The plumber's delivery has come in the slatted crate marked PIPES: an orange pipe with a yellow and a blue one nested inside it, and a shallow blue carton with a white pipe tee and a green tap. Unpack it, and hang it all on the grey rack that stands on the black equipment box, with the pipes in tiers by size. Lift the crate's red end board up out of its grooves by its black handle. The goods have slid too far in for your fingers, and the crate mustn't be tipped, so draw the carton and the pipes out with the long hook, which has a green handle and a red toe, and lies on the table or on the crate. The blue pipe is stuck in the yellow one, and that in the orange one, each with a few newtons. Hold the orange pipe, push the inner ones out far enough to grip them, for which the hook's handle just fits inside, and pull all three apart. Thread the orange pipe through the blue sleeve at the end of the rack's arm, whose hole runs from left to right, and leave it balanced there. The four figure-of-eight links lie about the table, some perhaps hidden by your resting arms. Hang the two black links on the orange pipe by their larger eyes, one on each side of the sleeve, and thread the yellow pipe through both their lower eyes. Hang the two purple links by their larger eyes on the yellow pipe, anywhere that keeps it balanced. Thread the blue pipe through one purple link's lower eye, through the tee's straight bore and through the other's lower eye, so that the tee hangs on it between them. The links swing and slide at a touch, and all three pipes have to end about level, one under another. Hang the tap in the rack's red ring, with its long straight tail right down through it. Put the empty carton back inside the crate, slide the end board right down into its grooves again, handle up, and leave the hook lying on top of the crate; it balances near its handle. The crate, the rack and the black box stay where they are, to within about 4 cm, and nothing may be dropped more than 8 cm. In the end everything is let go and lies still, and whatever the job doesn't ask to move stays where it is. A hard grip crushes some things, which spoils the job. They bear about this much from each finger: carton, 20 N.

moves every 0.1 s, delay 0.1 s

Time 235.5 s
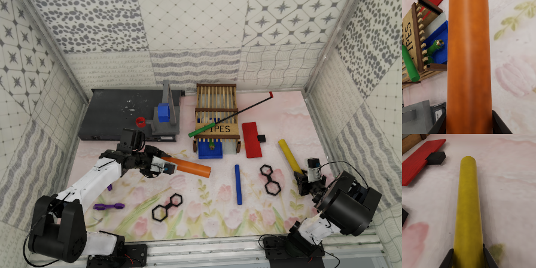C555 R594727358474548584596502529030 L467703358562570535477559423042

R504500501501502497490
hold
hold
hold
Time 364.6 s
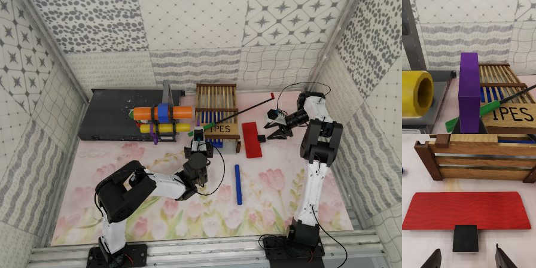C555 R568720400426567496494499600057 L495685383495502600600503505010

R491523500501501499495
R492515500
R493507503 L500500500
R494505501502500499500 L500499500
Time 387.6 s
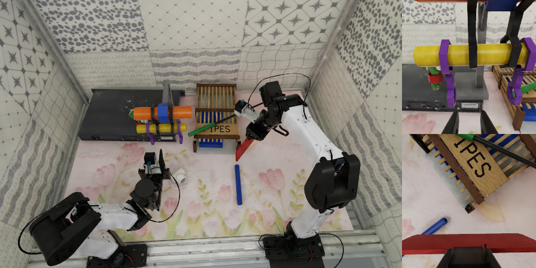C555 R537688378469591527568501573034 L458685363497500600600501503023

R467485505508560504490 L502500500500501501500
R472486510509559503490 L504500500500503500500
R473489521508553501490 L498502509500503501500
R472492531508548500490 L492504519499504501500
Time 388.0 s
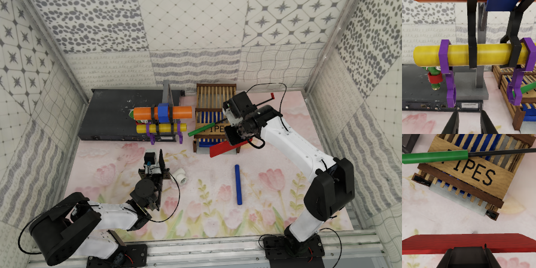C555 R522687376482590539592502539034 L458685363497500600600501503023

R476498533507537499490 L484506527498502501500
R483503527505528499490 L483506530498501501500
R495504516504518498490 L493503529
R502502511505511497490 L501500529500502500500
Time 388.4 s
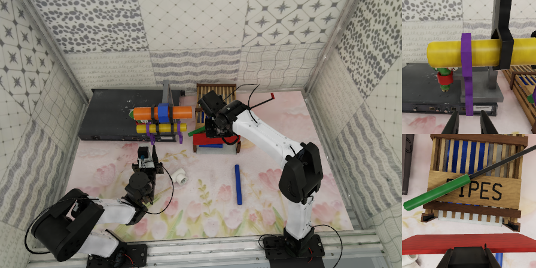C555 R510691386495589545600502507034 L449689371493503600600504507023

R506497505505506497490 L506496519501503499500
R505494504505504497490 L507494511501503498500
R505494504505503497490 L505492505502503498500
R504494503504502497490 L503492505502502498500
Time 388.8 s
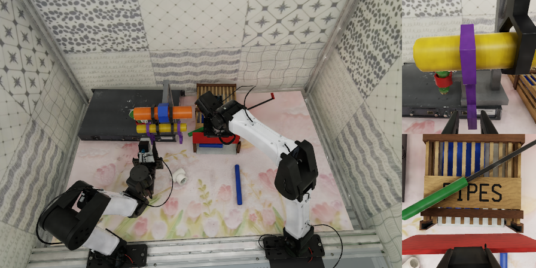C555 R510692387497589545600502503034 L450690375495504600600504505023

R504494503504502497490 L502492505502501498500
R504494503504502497490 L502492505
R504495503504501498490 L502493504
R503495503503501498490 L501496502
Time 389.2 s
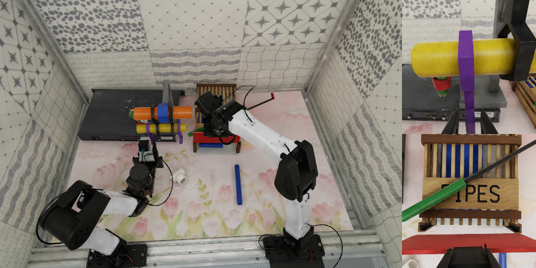C555 R511691387499589547600500502034 L450688376496503600600503504024

R502496502
R501497500
R500497500
R500498499
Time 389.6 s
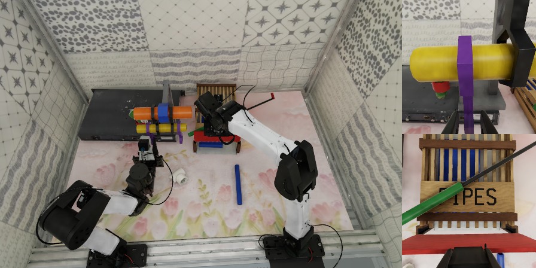C555 R511691388501588548600499501034 L450688376496502600600503504024

R500498499
R500498499
R500498499
R500498499
R500498499
R500498499
R500498499
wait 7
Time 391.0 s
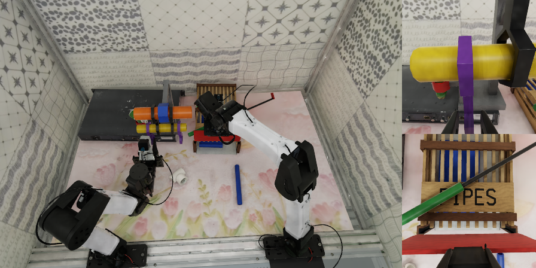C555 R511690388500587549600499501034 L450688376496502600600503504024

hold
L500500505
L501500509
L501500512
L503504508
L503509507498502501500
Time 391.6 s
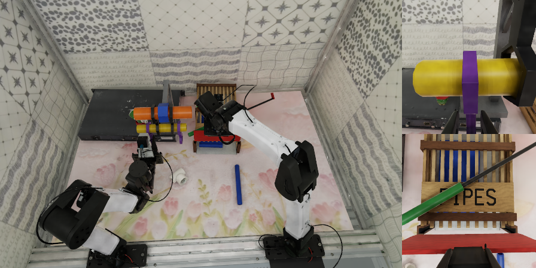C555 R511690388500587549600499501034 L449685379495500600600501505024

L502510507497502502500
L502509510497502501500
L502507511
L504509508
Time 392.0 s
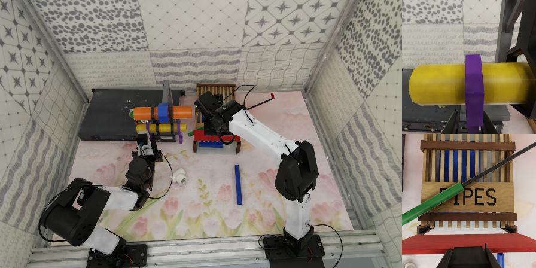C555 R511690388500587549600499501034 L449685381495500600600501505024

L504511505497502502500
L504511502497501502500
L503510501
L503509501
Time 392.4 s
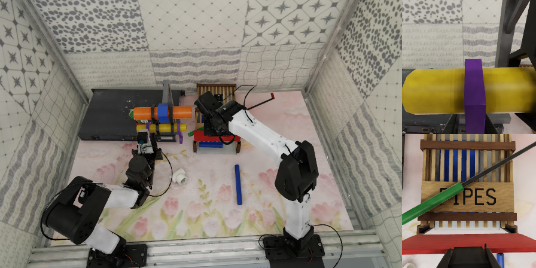C555 R511690388500587549600499501034 L449685382495501600600501505024

L503509501
L503508501
L502505500
L502501500
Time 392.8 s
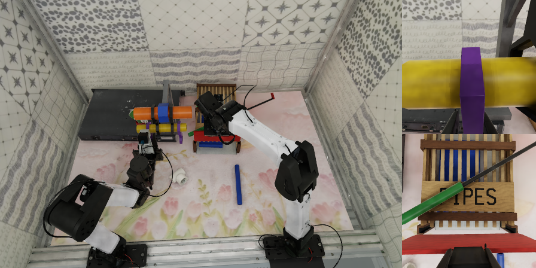C555 R511690387500587549600499502034 L449688382495503600600503505024

hold
L500499500501501500476
L500499500501500500476
L500499500501500500491
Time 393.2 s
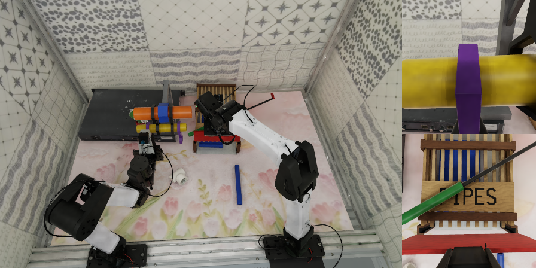C555 R511690387500587549600499502034 L449688382496503600600503504010

L501499499501501500491
L499499500500500500491
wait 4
L503499499
L505498499500499500491
L507498500
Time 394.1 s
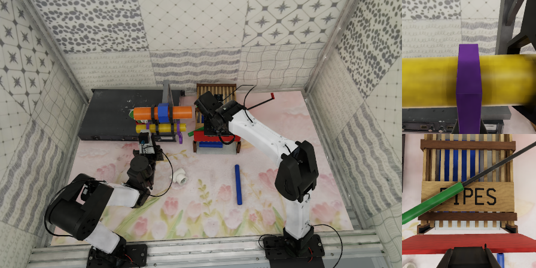C555 R511690387500587549600499502034 L450688382496503600600502504010

L508498500
L507499501
L505502501
L502503501
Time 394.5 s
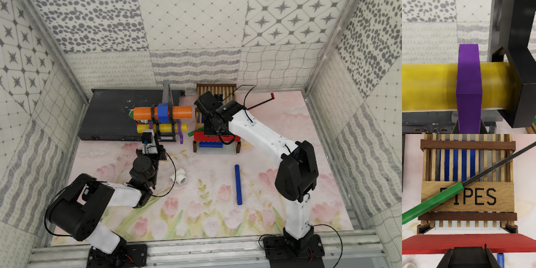C555 R511690387500587549600499502034 L454686382498501600600502502010

L499504501
L498503502
L498503502
L498503502
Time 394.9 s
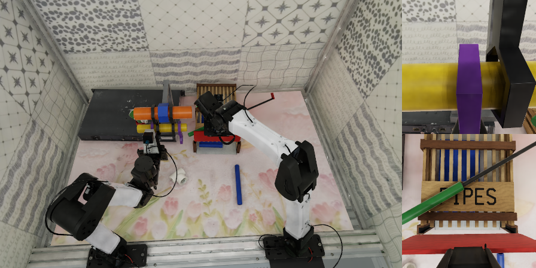C555 R511690387500587549600499502034 L454686382497502600600502503010

L499503501
L499503500
hold
hold
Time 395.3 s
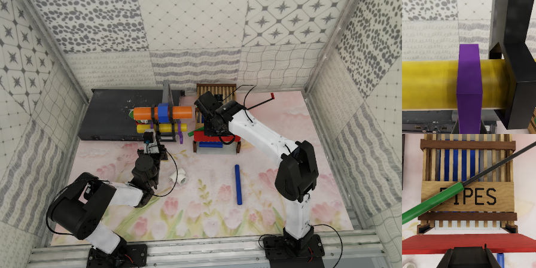C555 R511690387500587549600499502034 L453687382495503600600503505010

hold
hold
L501500500500501500515
L501500500500501500515
L501500500500501500513
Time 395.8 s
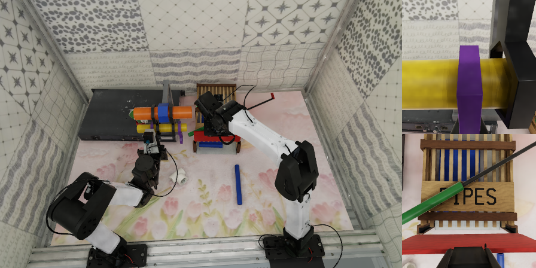C555 R511690387500587549600499502034 L453687382495503600600503505017

hold
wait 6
L498500493500499500500
L496500486
L494510473496498501500
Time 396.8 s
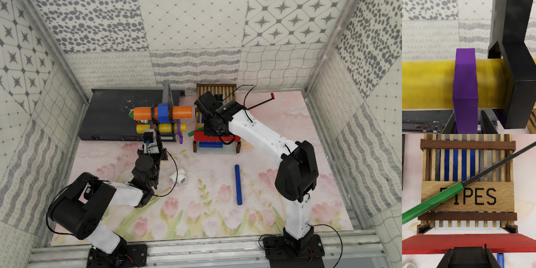C555 R511690387500587549600499502034 L454687382495503600600503505023

L492519462492497502500
L495533449480497498500
L497547442469497494500
L502549444458494487500
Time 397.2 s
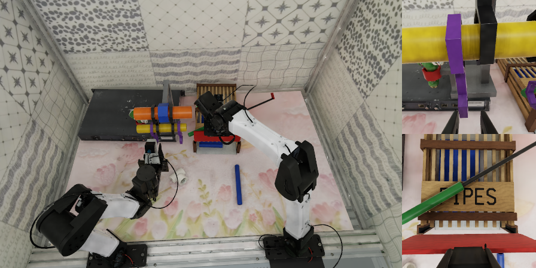C555 R511690387500587549600499502034 L457692369500515599600501500023

L503555450449490484500
L506552460448484486519
L509543463450479486519
L509539463454475490532
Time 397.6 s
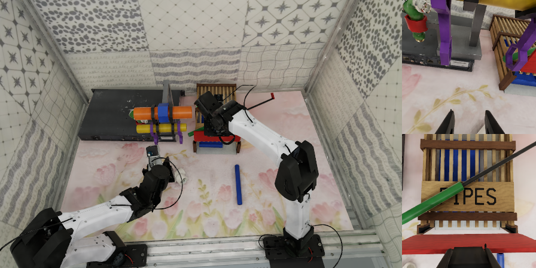C555 R511690387500587549600499502034 L463698361502547588599485506037

L504540463457471496522
R499499502501500501490 L504543463461465503514
R499499503 L510539463464461508500
R499504501504501501490 L515533469471463511500
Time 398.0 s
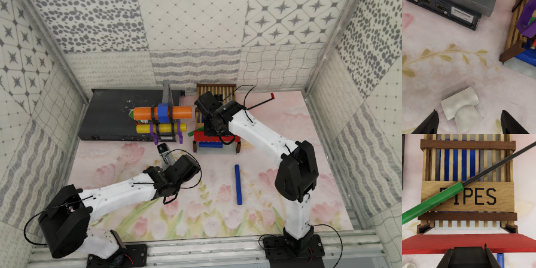C555 R511690387500587549600499502034 L476709355488580558591486539066

R500508499507502500490 L511528474478466513500
R500506499507502500490 L494517478486475511500
R499495504507502501490 L483507482492483510500
R498485510508503503490 L476500485495490508500
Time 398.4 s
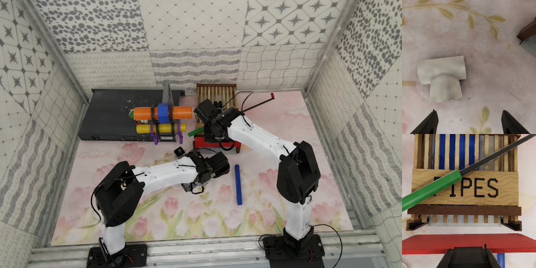C555 R512696384502588548600497503034 L484717352473588540580497560066

R501485510507503503490 L481497490497494507500
R502486508506503502490 L485497493498497506500
R502487508506503502490 L487497494499498505500
R502488507505502501490 L489497496499498505500
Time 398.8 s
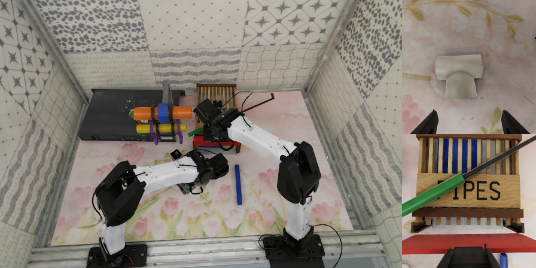C555 R511695385500587550600499501034 L481717350468588535576501565066

R501491506504501501490 L492498498500499504500
R501495504 L494498499
R501498502 L497498501
L499499502
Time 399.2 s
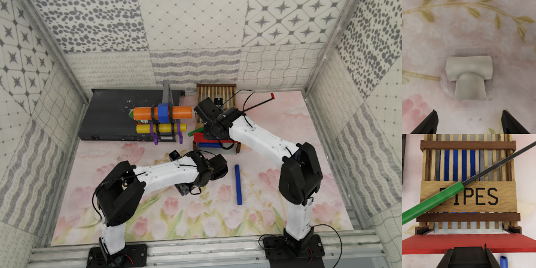C555 R511693387500585553600499501034 L479717348466588533575504566066

L500499502
hold
hold
hold
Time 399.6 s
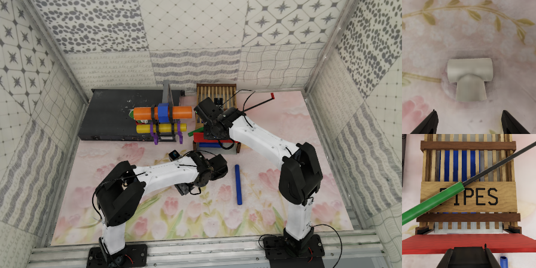C555 R511693387500585553600499501034 L479716349465587534575504566066

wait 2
R500501501500500500490
R500502502
R500506502
R500508502
R501510501
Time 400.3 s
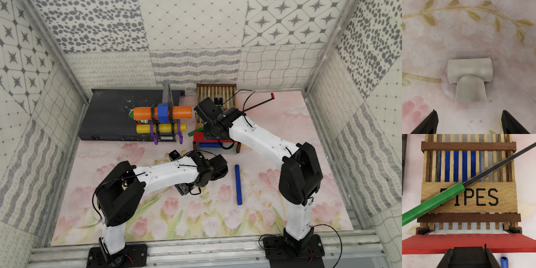C555 R511692387500584554600500501034 L479716349465587535575504566066

R502514500
R503518498
R503518498
R503517498
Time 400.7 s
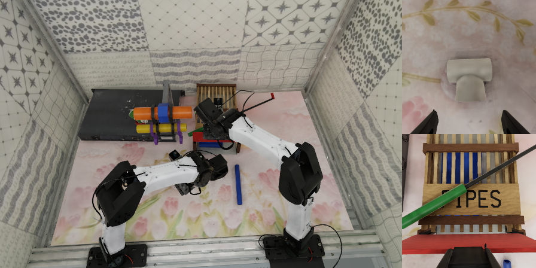C555 R510694387499584554600501501034 L479716349465587535575504566066

R503517499
R503517498
R503518498
R504520498498501498490
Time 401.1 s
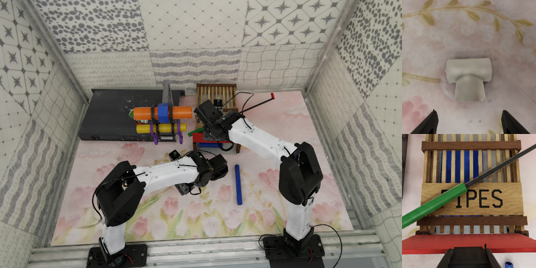C555 R510695388499583555600501501034 L479716349465587535575504566066

R504521497497501498490
R504524497497501497490
R504527497497501497490
R504528497497501497490
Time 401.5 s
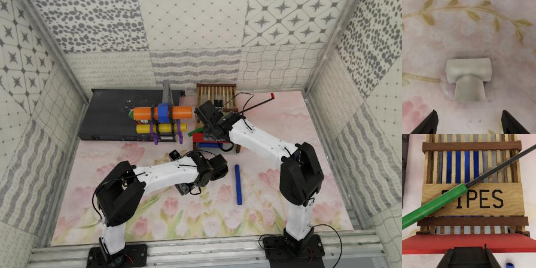C555 R510695388498583556600502500034 L479716349465587535575504566066

R504530497496501497490
R504533498496500496490
R504534498495500496490
R504537498495500496490
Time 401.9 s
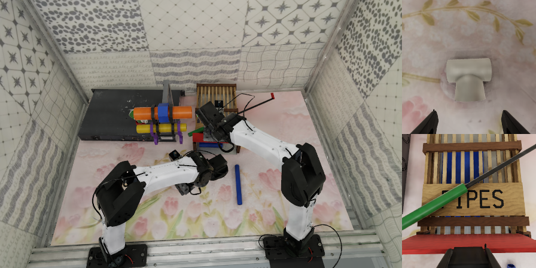C555 R510696388497582557600503500034 L479716349465587535575504566066

R503540498495500496490
R503541498495500495490
R500500500500500500490
hold
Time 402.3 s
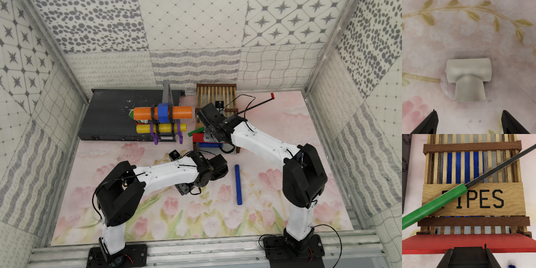C555 R510696387496581558600504500034 L479716349465587535575504566066

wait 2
R500502500
R500503500
R500503500
R500503500
R500503500
R500503500
R501501500
R501499500498500498490
R502496500496500497490
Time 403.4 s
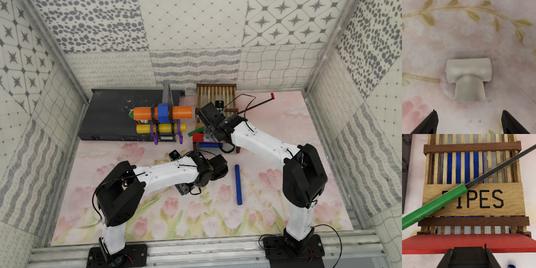C555 R510695387496582558600504500034 L479716349465587535575504566066

R503495500495500496490
R504504500494500495490
R506515497493500494490
R507523496493500494490
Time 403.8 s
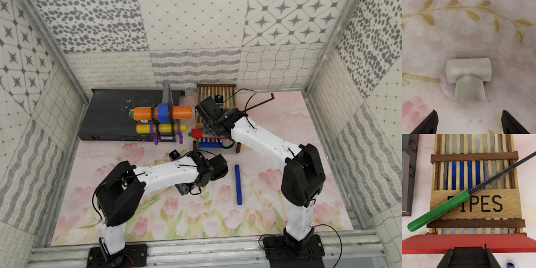C555 R510690389496582558600504500034 L479716349465587535575504566066

R506524496494500495490
R505521497496500496490
R505522497496500497490
R505526497496500497490
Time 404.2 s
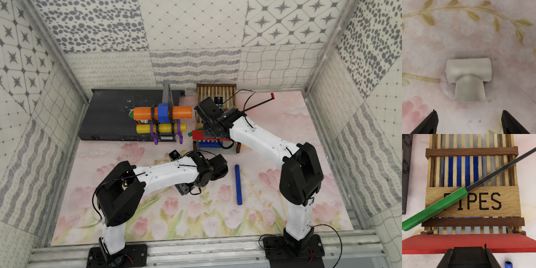C555 R510692388498583556600502500034 L479716349465587535575504566066

R504525497496500497490
R503524498497500497490
R503524499497500498490
R503525499497500498490
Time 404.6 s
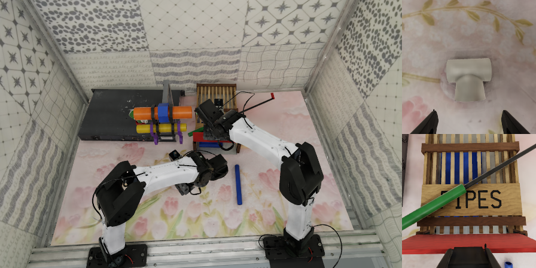C555 R511695388499583555600502500034 L479716349465587535575504566066

R503526498497500498490
R503528498497500497490
R503529498497500497490
R503532499497500497490
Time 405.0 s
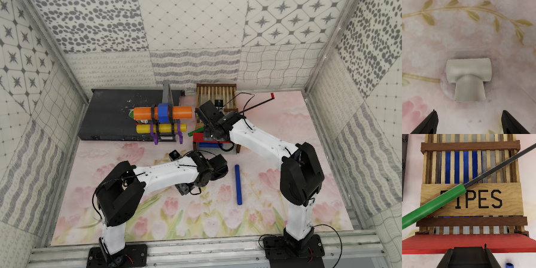C555 R511695388498583556600502500034 L479716349465587535575504566066

R500500500500500500490
hold
hold
R500502500
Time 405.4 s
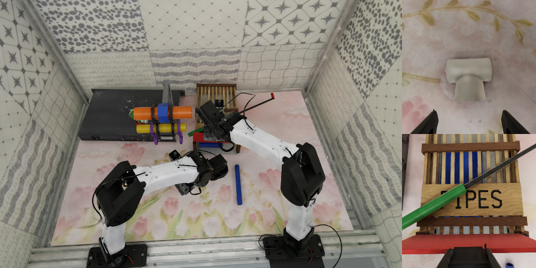C555 R511695388498583556600503500034 L479716349465587535575504566066

R500503500
R500503500
R500503500
R500503500
R500503500
R500503500
R500503500 L500507505501499499500
R500503500 L501513509501499497500
L498521512501498498492
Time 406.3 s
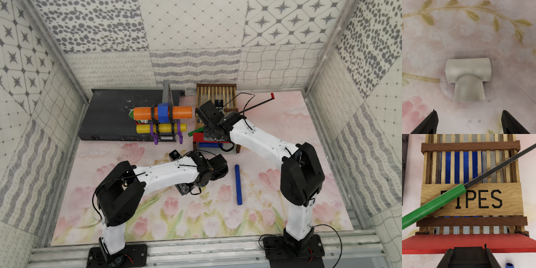C555 R511695388498583556600502500034 L480716349466587535575503566066

L493525512500497499492
L490525510499497501495
R501501499 L490522507
R501502498 L491518504
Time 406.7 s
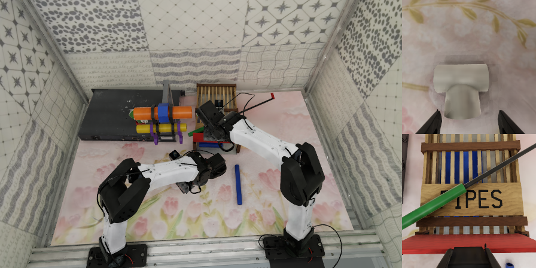C555 R511695388498583556600502500034 L479723353466587535574502567059

R502502498499500499490 L491515502499499501500
R502499498 L491512502
R503496498498500498490 L492511502
R503493499497500497490 L492510501
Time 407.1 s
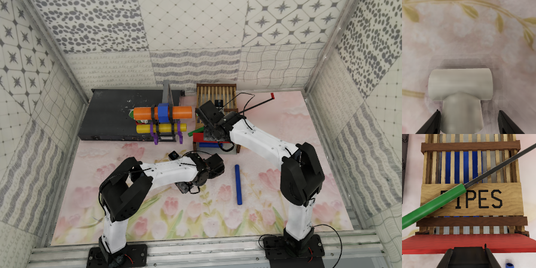C555 R511695388498583556600502500034 L478725354466587535574502567059

R503491499497500497490 L491511500
R504494498497500497490 L492510500
R505497497498500498490 L492509499
R505500497498500498490 L493507499
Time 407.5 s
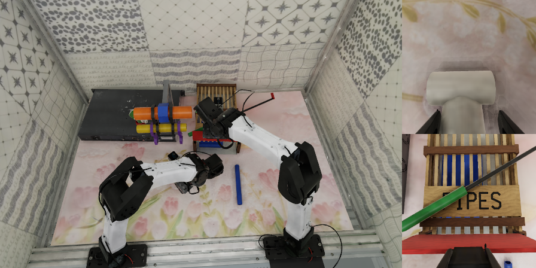C555 R510693388499584555600501500034 L477726354466587535574502567059

R504501497 L493506499
R504500498 L493506499
R504500498 L493506499
R503500499 L494505499
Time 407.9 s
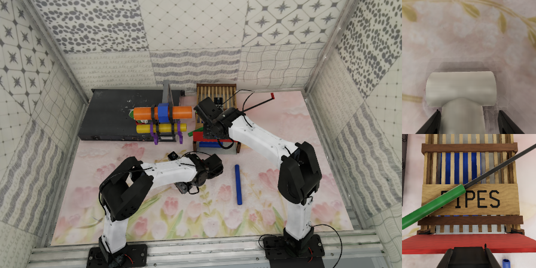C555 R511693388500584554600500500034 L477727354466587535574502567059

R502499500 L496503499
hold
hold
hold
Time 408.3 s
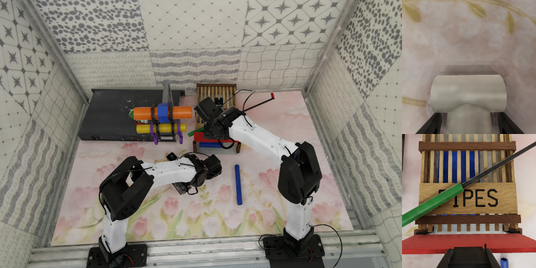C555 R511693388500585553600500500034 L475728353465587534573504568059

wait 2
R500501500
R501502499
R501505499
R501508499
R501509499
R501512499
R501512499
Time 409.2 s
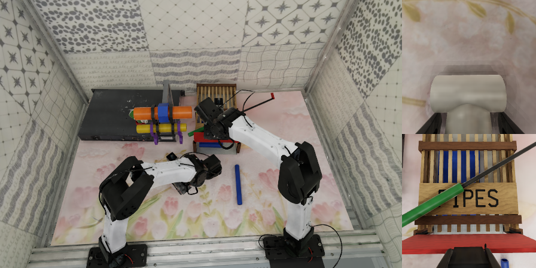C555 R511694388500585553600500500034 L475728353465587534573503568059

R501512499
R501512499
R501512500
R501511500
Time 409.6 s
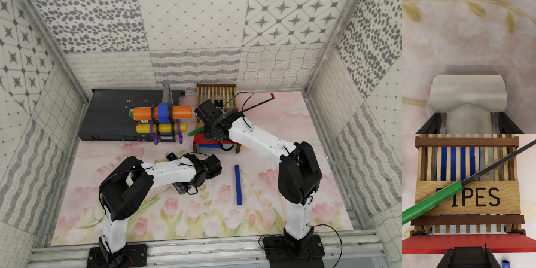C555 R511696388501585553600499500034 L475728353465587534573503568059

R500512499
R500513499
R500512499
R500513499
